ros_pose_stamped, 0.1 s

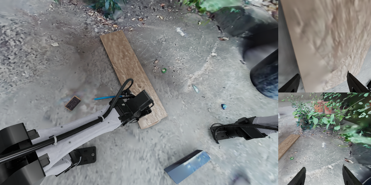R 305 -581 425, 87 45 -21, 45 -89 -3, 60. L 161 65 44, 11 -37 -92, 27 -88 39, 78. Camera 60 134 632, 33 -12 -93, -15 -99 8
right_pose: {position: {x: 0.3051, y: -0.5808, z: 0.4250}, orientation: {x: -0.759, y: -0.172, z: -0.608, w: 0.157}}
right_gripper: {position: 0.0603}
left_pose: {position: {x: 0.1611, y: 0.0648, z: 0.0438}, orientation: {x: 0.969, y: 0.145, z: 0.029, w: 0.197}}
left_gripper: {position: 0.0779}

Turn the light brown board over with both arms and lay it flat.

right_pose: {position: {x: 0.3157, y: -0.5483, z: 0.4118}, orientation: {x: -0.759, y: -0.214, z: -0.589, w: 0.174}}
right_gripper: {position: 0.0661}
left_pose: {position: {x: 0.1641, y: 0.0489, z: 0.0415}, orientation: {x: 0.967, y: 0.149, z: 0.022, w: 0.204}}
